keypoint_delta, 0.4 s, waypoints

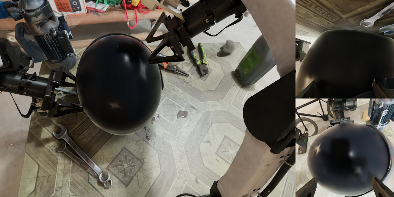R 38 283 314, -76 63 -13, -1 19 98, 88. L -158 446 267, 86 49 9, -18 13 98, 88. Camera 552, 8 85 52, 100 -10 0

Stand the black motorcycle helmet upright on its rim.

R500500501500500501500498501 L498493500499499500497507508
